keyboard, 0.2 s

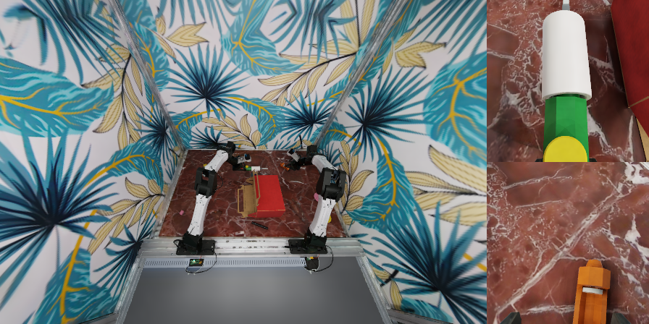R 351 798 630, -58 70 41, 58 1 81, 57. L 23 794 581, 71 70 -2, -1 -2 -100, 26. Camera 890, 1 78 63, 100 -2 0

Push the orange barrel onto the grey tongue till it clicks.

R> d6 f3 e1 L> a2 x26
